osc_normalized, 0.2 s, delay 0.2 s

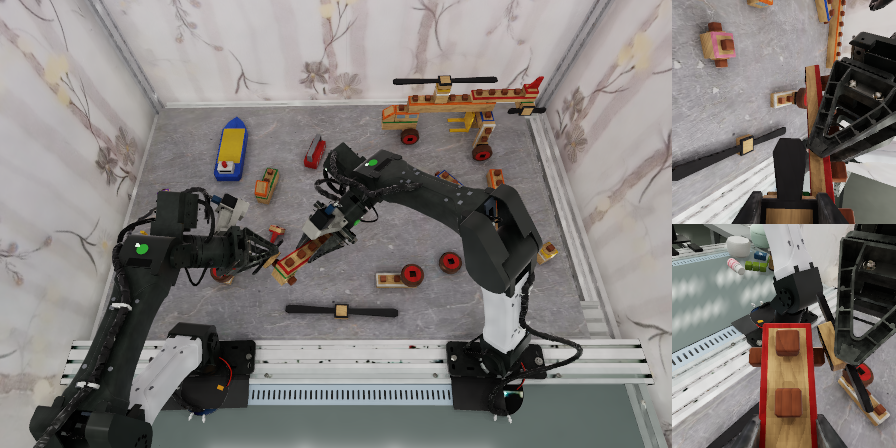R 175 85 187, -61 71 -35, 71 68 16, 31. L 168 158 198, 22 -80 -56, 0 -57 82, 30. Camera -127 9 879, 47 2 -88, 1 -100 -2

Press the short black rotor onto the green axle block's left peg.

[0.000, 0.000, 0.000, 0.000, 0.000, 0.000, 1.00, 0.004, -0.013, -0.013, 0.000, 0.000, 0.000, 1.00]
